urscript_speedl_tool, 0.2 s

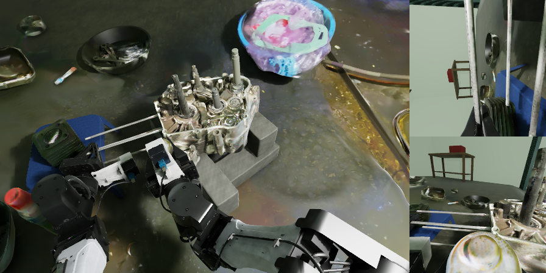R -138 496 332, -41 -5 91, 91 -8 41, 45. L -305 517 357, -9 11 99, 3 99 -10, 7. Camera 738, -6 81 59, 100 8 0

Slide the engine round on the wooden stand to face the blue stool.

speedl(in_tool([-0.001, -0.002, 0.004, -0.05, 0.01, 0.00]), a=5) # right
rq_move(255) # right
speedl(in_tool([-0.003, 0.000, 0.011, 0.01, 0.02, 0.00]), a=5) # left
rq_move(244) # left
